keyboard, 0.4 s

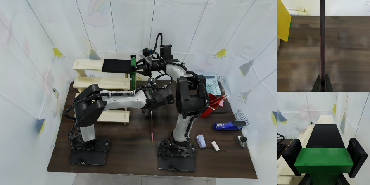R -23 627 534, -99 15 1, 2 2 100, 34. L 69 750 413, 5 78 62, 100 -6 -1, 6. Camera 855, 0 86 51, 100 0 0

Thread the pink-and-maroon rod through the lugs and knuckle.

R> f1 x34 L> d2 f1 w1 i16 l1 x6
